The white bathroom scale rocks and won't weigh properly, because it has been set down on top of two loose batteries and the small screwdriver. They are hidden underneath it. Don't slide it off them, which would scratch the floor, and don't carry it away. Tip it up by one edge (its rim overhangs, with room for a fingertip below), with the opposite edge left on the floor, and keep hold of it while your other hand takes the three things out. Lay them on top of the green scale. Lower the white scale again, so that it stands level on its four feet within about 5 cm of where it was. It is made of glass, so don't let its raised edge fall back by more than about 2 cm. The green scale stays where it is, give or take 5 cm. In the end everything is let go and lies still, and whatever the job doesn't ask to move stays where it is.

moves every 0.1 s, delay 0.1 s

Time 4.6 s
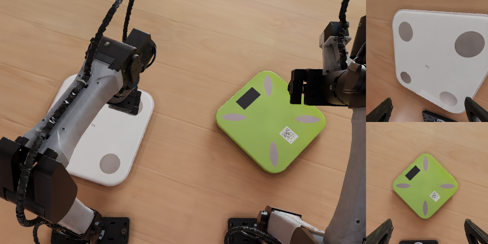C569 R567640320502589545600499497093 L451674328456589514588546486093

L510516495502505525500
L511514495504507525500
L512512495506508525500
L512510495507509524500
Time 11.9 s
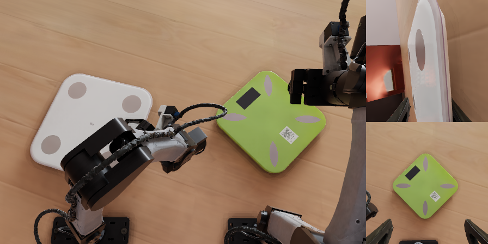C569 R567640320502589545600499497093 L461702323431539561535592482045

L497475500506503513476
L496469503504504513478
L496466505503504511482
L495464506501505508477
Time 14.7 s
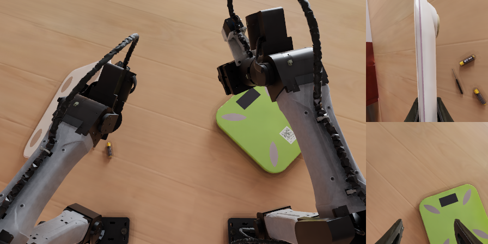C569 R528655337480586547591499541066 L441667327457573553572563471022

R464514505502492501500 L495479510500504492490
R462515503502492501494 L494480510500504492490
R461515501502492501494 L494480511500503491490
R463513500502492501500 L495481511501503491490
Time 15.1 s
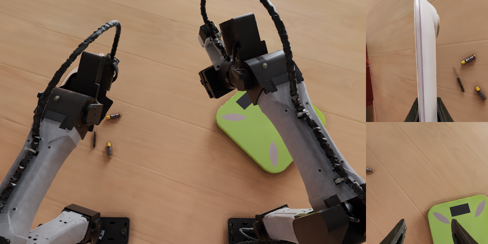C569 R516660337474586545586499551058 L437664328462577551576557469022

R462514498502492502495 L495481511501503491490
R462515497503492502495 L495482512501503491490
R463515496502492502500 L495483512501502491490
R461515494502491502495 L495483513501502490490
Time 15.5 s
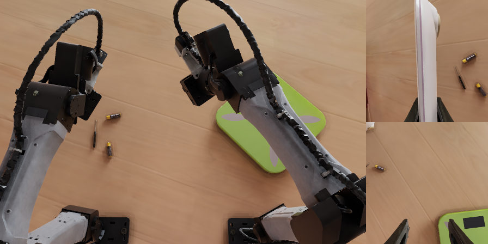C569 R504664335468585543580499560052 L433661329468581549579551467022

R460515493502492502495 L494483514501501490490
R462514491502492502500 L494484514501501490490
R462515488502492502494 L494484513501501490490
R463515487502492502494 L493485513501501489490
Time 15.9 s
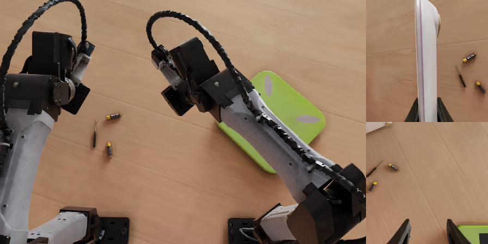C569 R492669331463584539572500569046 L430658330473584547582545466022

R464515486502492502500 L493485513501501489490
R463516484502492502495 L492486513501501489490
R464516482502492502495 L492486513501500489490
R466515482502492502500 L492487513501500489490
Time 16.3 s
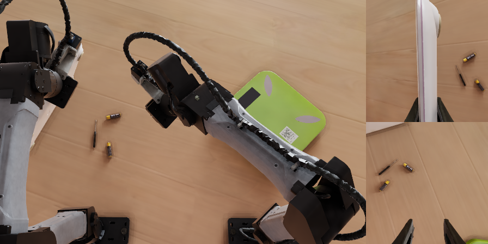C569 R481673325458583536564500577039 L425655332480587545586538465021

R468515481501492501495 L491487513501500489490
R472514482501493501495 L491488513501499490490
R476513483501494501500 L492489513502499491490
R480512485501496501500 L494490512502499492490
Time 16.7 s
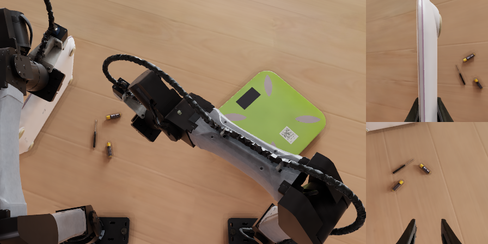C569 R472678317454583531556500583033 L421653333486589543588531465021

R486509491 L497491511503499494490
R489508493500498500500 L496491511503498494490
R491508493 L496491511504498495490
R492509492500498499500 L495491512504497495490
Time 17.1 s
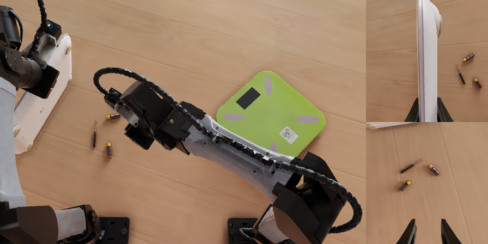C569 R468680314452583530552500585033 L419653334488590542589528465021

R492509491 L495491512504497496490
R493509492500498499500 L494490513504497496490
R493509493 L493490513504497496490
R493509493499499499500 L493490513505497496490
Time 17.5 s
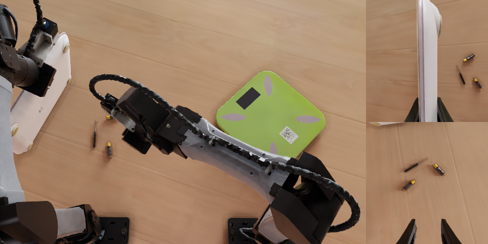C569 R466681311452583528550500587033 L418652334489590541590527465021

R494508494 L494490512505497497490
R496507496 L496491512505498497490
R497505498 L497491512505498497490
R498505498 L497491511505498497490
